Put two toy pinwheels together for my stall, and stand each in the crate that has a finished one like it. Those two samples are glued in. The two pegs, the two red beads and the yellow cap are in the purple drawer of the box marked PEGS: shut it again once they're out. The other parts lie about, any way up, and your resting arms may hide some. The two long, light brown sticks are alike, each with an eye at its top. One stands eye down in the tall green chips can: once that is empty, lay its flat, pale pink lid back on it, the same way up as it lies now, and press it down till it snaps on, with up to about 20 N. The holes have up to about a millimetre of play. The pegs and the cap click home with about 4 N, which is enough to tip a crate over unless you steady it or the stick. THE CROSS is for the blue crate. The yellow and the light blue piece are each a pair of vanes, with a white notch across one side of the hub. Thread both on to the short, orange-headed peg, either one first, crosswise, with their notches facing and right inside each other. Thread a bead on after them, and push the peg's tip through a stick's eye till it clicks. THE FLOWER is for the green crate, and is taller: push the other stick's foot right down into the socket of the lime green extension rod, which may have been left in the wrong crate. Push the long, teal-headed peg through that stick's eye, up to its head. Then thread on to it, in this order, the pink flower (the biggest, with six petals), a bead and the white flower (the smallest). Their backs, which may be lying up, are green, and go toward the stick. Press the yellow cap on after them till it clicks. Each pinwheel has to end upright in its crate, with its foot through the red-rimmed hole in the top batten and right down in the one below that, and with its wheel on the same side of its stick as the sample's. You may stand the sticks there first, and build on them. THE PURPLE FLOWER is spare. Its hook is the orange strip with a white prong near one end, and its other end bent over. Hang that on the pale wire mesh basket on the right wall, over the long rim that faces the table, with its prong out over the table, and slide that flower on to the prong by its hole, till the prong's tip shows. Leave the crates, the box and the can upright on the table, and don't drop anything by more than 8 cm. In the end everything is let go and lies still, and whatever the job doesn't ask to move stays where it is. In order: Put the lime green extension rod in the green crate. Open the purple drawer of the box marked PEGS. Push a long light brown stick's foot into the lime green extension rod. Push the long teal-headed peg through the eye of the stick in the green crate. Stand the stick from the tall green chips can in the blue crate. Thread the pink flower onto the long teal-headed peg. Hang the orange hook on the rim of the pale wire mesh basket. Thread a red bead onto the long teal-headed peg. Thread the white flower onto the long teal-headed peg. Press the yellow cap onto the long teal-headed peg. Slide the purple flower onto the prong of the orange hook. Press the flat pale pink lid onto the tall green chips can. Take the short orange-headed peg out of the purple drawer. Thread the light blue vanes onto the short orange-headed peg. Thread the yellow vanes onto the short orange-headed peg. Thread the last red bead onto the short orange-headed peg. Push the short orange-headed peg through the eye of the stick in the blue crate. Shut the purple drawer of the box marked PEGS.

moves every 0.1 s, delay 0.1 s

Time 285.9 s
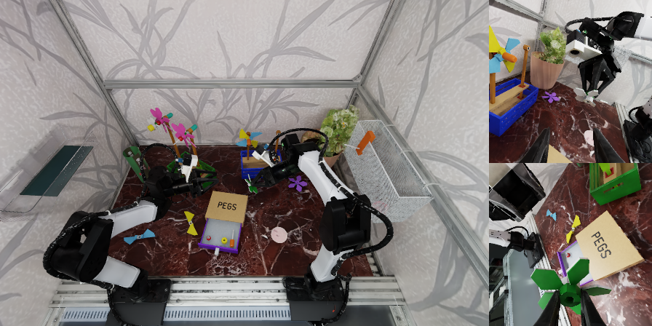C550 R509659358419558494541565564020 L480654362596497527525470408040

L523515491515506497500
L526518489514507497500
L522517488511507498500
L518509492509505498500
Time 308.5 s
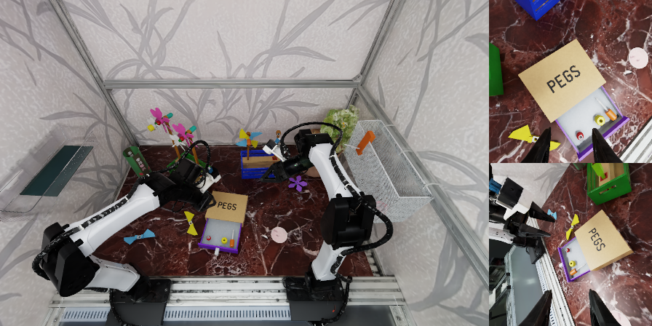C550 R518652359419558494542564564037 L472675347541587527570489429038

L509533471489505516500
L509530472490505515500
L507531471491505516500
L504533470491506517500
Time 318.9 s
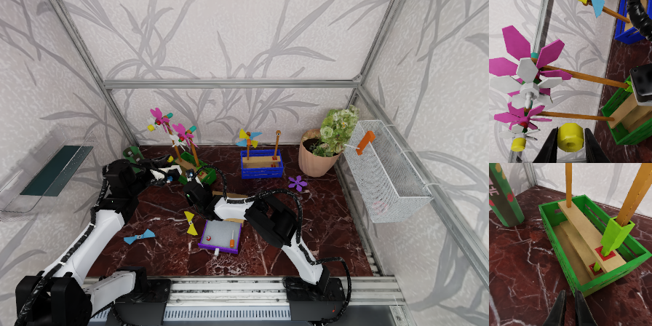C550 R443692382458546578588499547010 L433642378546515587519595473023

R494496530504508503500 L501474493519508504490
R495496525503507503500 L501477493517507503490
R496495521503506503500 L501481493515506503490
R497495518503505503500 L501484494513505503490
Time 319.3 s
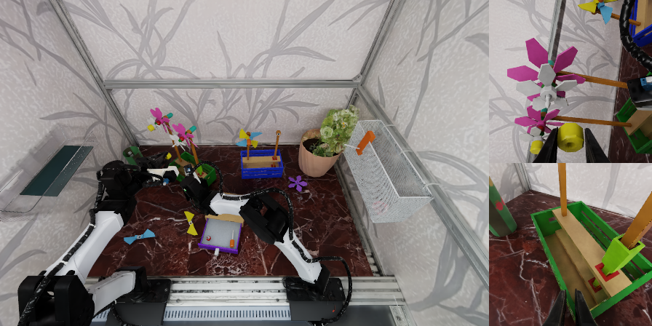C550 R441693388461545580589499545010 L432638378550507586516597483023

R499495514503505503500 L501483496514505504490
R501495512503505503500 L501483498515505505490
R501495509503504503500 L501483500517506506490
R501494509503504503500 L502483500518506506490
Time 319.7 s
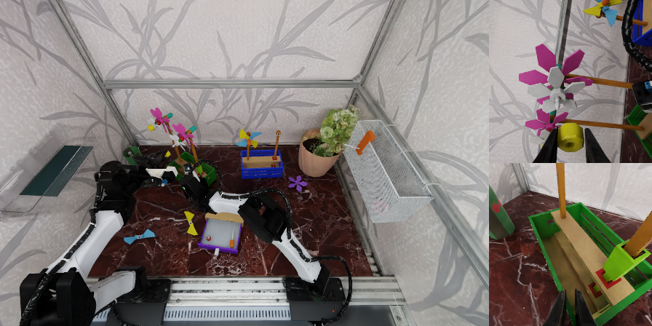C550 R440693390461545580590499544010 L432636379553502585513599490023

R501494509503504503500 L502484497515505505490
R501494509503504503500 L502486495512504504490
R501494509503504503500 L501487493510503503490
R500493507503503503500 L501489494509502502490
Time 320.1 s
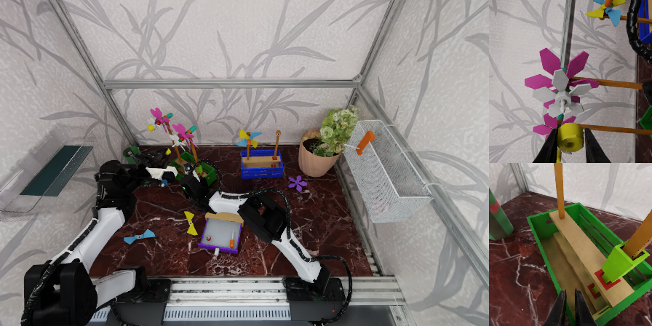C550 R441694391462545581590499543010 L432635379556497583510599496023

R499493504502502503500 L500491494507501501490
R499494502502501502500 L500492495506501501490
R499496501 L500493495505501501490
R499498500 L500493496505501501490
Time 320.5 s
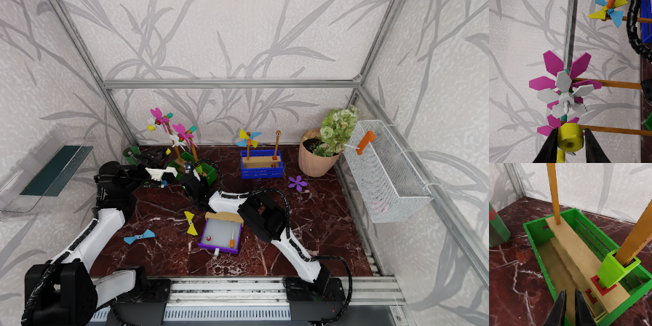C550 R441692392463542583591500541010 L432634379556495582509600500023

L500494497503500501490
L500496497
L500497498
hold
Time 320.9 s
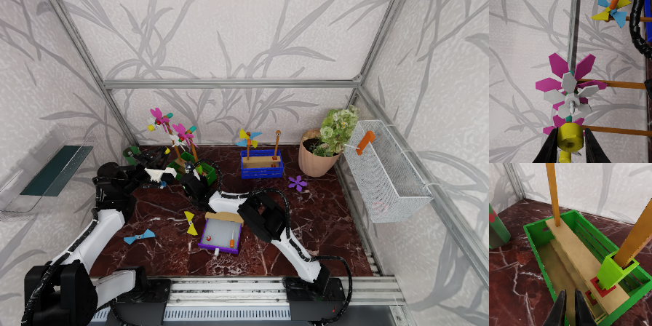C550 R441692392463542583591500541010 L433632378557492582508600504023

L499502501
L500503502
L500503502
L500502501
L500502501
L500502501
hold
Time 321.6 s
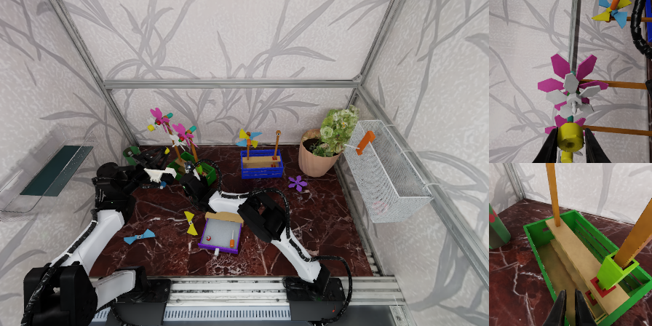C550 R441692392463542583591500541010 L433632378557493582508600503024

hold
hold
hold
hold
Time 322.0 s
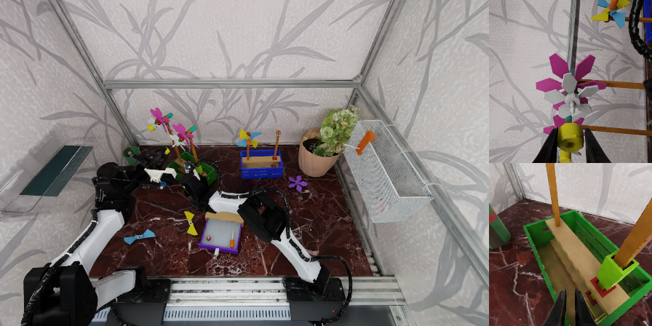C550 R441692392463542583591500541010 L433632378557493582508600502024

R500506499 L502499502499501501490
R500511499 L504499503498501501490
R500515500 L506499504497501502490
R500520500 L507498504496502503490
R503526497497500498500 L507499506497502502490
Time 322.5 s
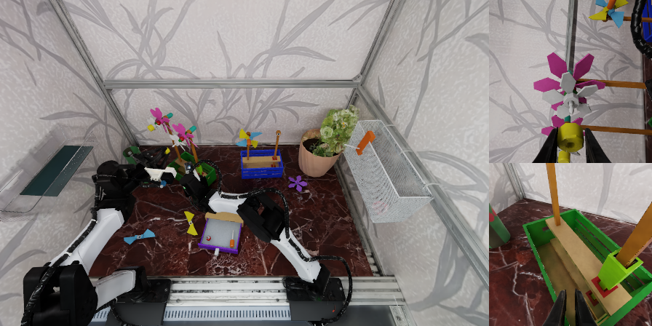C550 R440694392463542583591500541010 L433632379557496582507600500023

R505527495496499496500 L508500508497502502490
R507527494495499495500 L508502508498502501490
R506524494496499495500 L506501505
R507528492495499494500 L503498502
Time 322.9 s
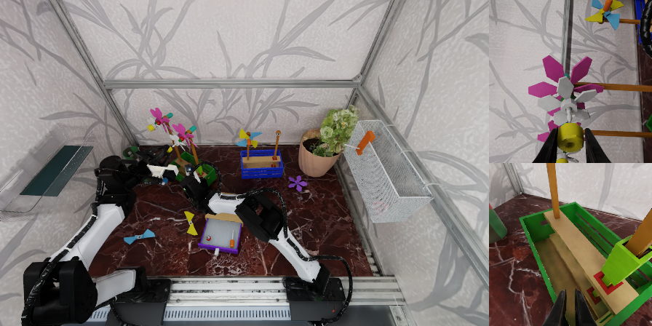C550 R440696392463543583591500541010 L434633381559500581505600496024

R508531492494499493500 L502496501
R509534492494499493500 L502496501
R510537491493499492500 L502495501
R510539490492499491500 L502496501
R511542489492498490500 L502498500
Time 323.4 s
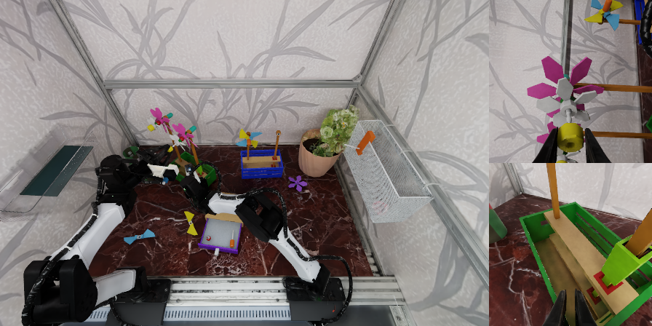C550 R440696392463543583591500541010 L435632381559499581505600497024

R512545489491498490500
R512545489491498490500
R511544489491498490500
R512544489492499490500
R512544489492499490500
R512544489492499490500
R512544489491498490500
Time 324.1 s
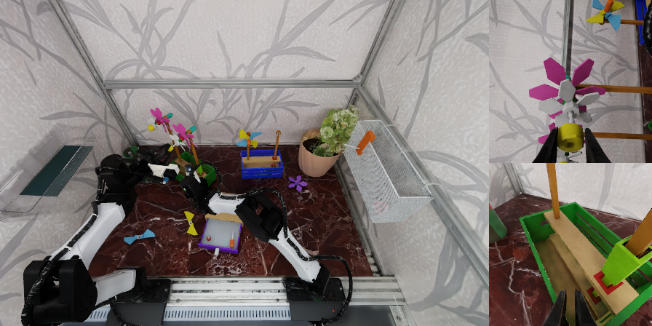C550 R440696392463542583591500541009 L435632381559499581505600497024

R512543489491499490500
R512544489491499489500
R512543489491499489500
R511541490492499489500
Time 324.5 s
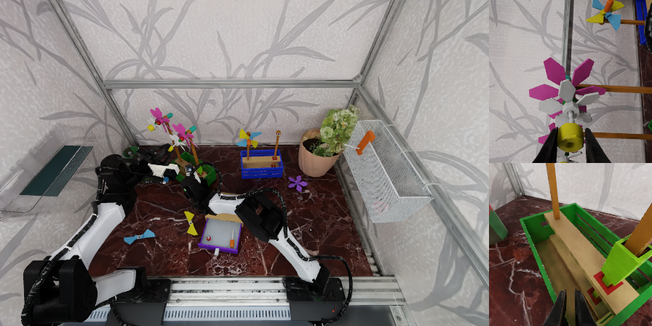C550 R440696392463542583591500540009 L435632381559499581505600497024

R511541490492499489500
R512541490492499489500 L502501501
R512541490492499489500 L503501501499501500490
R512541490492499489500 L504501502
R511541490491499489500 L503501504
R512542490491499489500 L503500505499501500490
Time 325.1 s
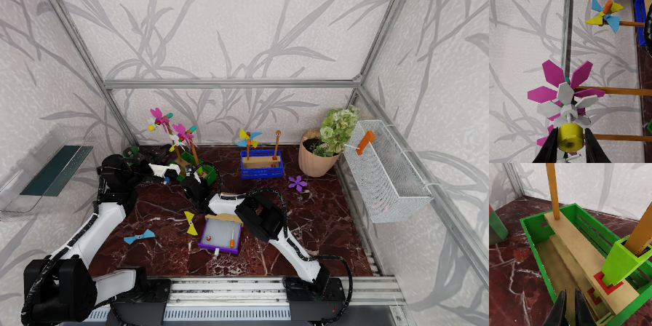C550 R440696392463541583591501540009 L436633381559500580505600496024

R511541490491499489500 L503498505
R511541490491499489500 L504494507501502500490
R511541490491499489500 L505490508
R511541490491499489500 L506491510
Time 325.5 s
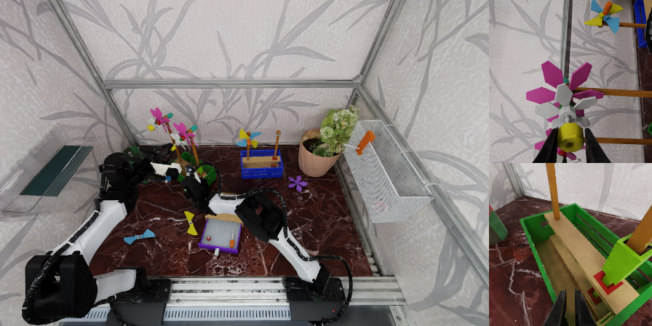C550 R440696392463541583591501540009 L437632383560500580505600496024

R511541490491499489500 L507492509
R511541490491499489500 L508496509
R511541490491499489500 L507496509
R511541490491499489500 L506497509
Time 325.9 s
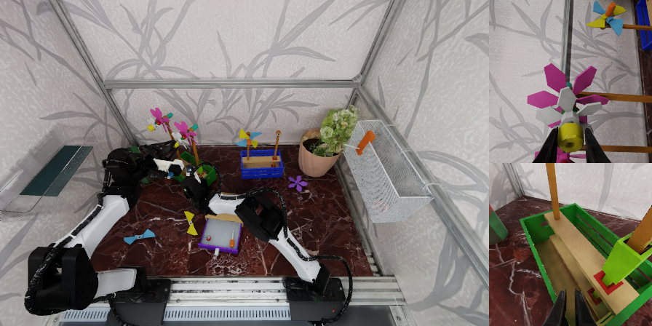C550 R440696392463541583591501540009 L440631386562500579505600496023

R511541490491499489500 L505498509
R511541490491499489500 L504499507
R511541490491499489500 L506499507
R511541490491499489500 L507500507500502500490
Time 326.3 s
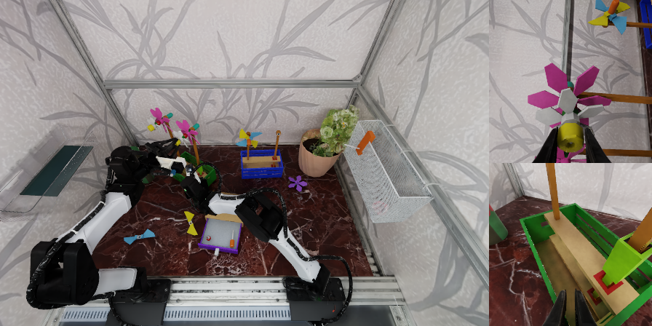C550 R440696392463541583591501540009 L441631388561499580505600497024

R511541490491499489500 L506500507
R511541490491499489500 L504500505
R511541490491499489500 L504501503
R511541490491499489500 L504501503
